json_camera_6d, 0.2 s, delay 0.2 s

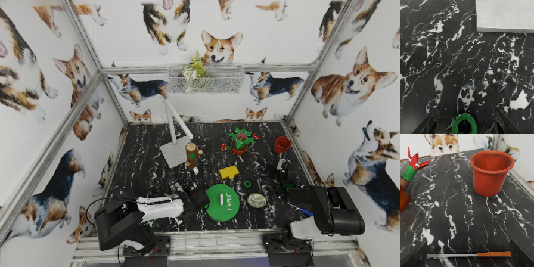R 417 175 941, 17 -35 92, 98 17 -12, 95. L -112 301 855, -33 -4 94, 87 -40 29, 64. Camera 893, -1 -66 -75
{"right": {"position": [0.417, 0.175, 0.941], "rotation": [0.119, -0.922, -0.369, 0.978, 0.174, -0.118], "gripper": 0.095}, "left": {"position": [-0.112, 0.301, 0.855], "rotation": [-0.362, -0.918, -0.163, 0.873, -0.396, 0.286], "gripper": 0.064}}

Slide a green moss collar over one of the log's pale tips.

{"right": {"position": [0.417, 0.175, 0.941], "rotation": [0.119, -0.921, -0.370, 0.978, 0.174, -0.118], "gripper": 0.095}, "left": {"position": [-0.100, 0.320, 0.835], "rotation": [-0.385, -0.910, -0.153, 0.839, -0.414, 0.354], "gripper": 0.063}}
